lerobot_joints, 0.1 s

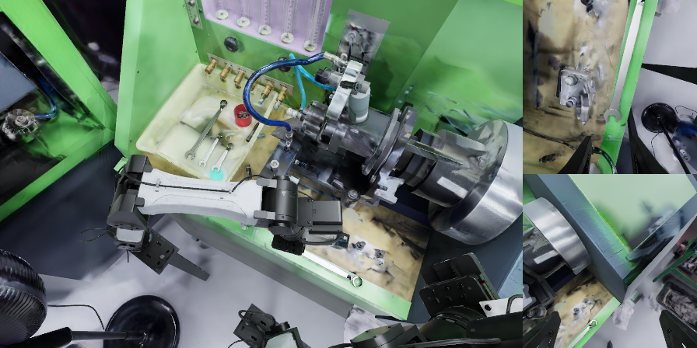R joints -37 72 119 -83 0 0, 206 -389 450, 65 -49 -59, -61 -80 0, 95. L joints -60 113 104 -69 -3 13, 222 -132 152, 15 -16 -98, -95 -30 -10, 38. Camera 45 -152 853, 34 23 -91, 56 -83 0
{"right_j1.pos": -37.4, "right_j2.pos": 72.1, "right_j3.pos": 118.6, "right_j4.pos": -82.5, "right_j5.pos": 0.0, "right_j6.pos": -0.4, "right_grip.pos": 100, "left_j1.pos": -59.6, "left_j2.pos": 112.7, "left_j3.pos": 104.2, "left_j4.pos": -69.4, "left_j5.pos": -2.8, "left_j6.pos": 13.5, "left_grip.pos": 41}

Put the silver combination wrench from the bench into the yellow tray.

{"right_j1.pos": -37.4, "right_j2.pos": 72.1, "right_j3.pos": 118.6, "right_j4.pos": -82.5, "right_j5.pos": 0.0, "right_j6.pos": -0.4, "right_grip.pos": 100, "left_j1.pos": -61.8, "left_j2.pos": 132.3, "left_j3.pos": 125.9, "left_j4.pos": -76.5, "left_j5.pos": -2.0, "left_j6.pos": 20.7, "left_grip.pos": 43}
